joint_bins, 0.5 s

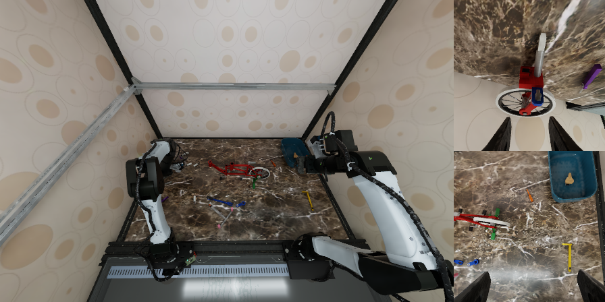R joints 4 70 85 -74 0 4, 279 -289 297, 52 4 -85, 0 -100 -5, 93. L joints 7 121 95 -75 -31 61, 346 435 89, -24 48 -84, -85 -52 -6, 39. Camera -55 63 793, 65 -1 -76, -1 -100 1

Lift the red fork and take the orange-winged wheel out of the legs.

128 128 128 128 128 128 255 128 129 129 126 128 127 106
